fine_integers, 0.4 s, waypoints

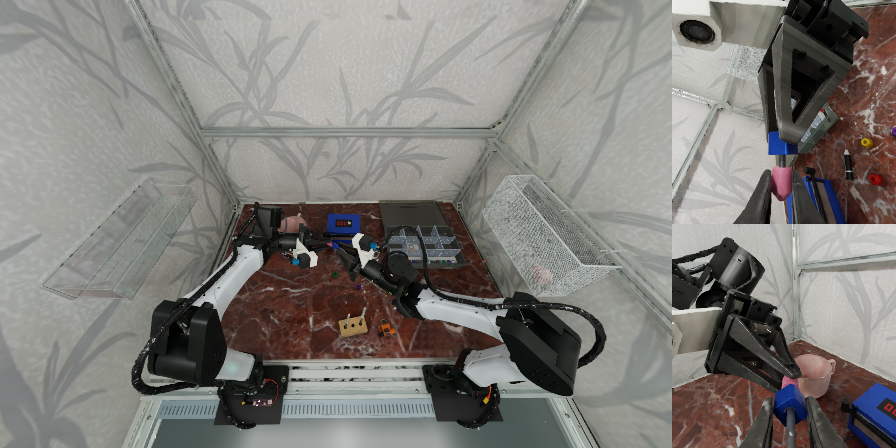R 301 48 259, 59 81 6, 81 -59 -5, 22. L 322 85 255, 8 -97 -21, -47 15 -87, 13. Camera -45 55 798, 63 1 -77, 0 -100 -1
30114,4844,25887,-16065,-7668,-16649,2163,32189,8495,25533,6134,-21882,17953,1322

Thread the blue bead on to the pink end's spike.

28439,2405,25990,-16087,-7718,-16579,3777,32189,8495,25533,6134,-21882,17953,0
